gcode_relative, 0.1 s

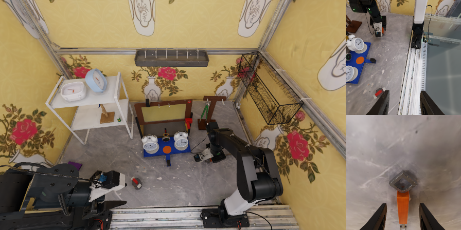R 275 -308 32, 3 -16 -99, 96 26 -2, 45. L 40 82 320, 12 -76 -64, -98 -17 2, 45. Camera -63 -63 801, 65 -2 -76, -2 -100 1

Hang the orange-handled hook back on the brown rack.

T1 G91 G1 X-2.2 Y-0.5 Z-3.4 A0.0 B0.6 C0.0 S44.8
T2 G91 G1 X0.0 Y0.0 Z0.0 A0.0 B0.0 C0.0 S44.8
